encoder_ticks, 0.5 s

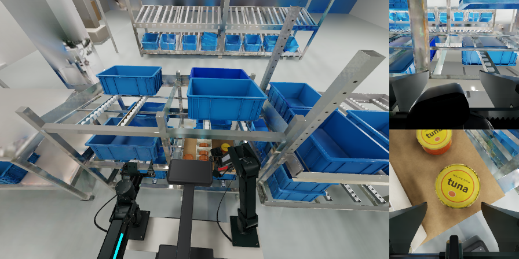R joints 19 121 50 3 25 -136, 386 -203 27, 47 -27 -84, -50 -87 -1, 83. L joints 0 3 0 -3 1 -1, 245 255 259, 100 -3 -9, 3 100 -1, 84. Camera -113 -30 951, 65 3 -76, 5 -100 0
2260,3426,2623,2086,2328,501,83,2052,2082,2047,2019,2062,2042,84

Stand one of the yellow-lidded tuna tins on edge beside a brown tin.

2255,3429,2625,2082,2325,505,84,2052,2082,2047,2019,2062,2042,84
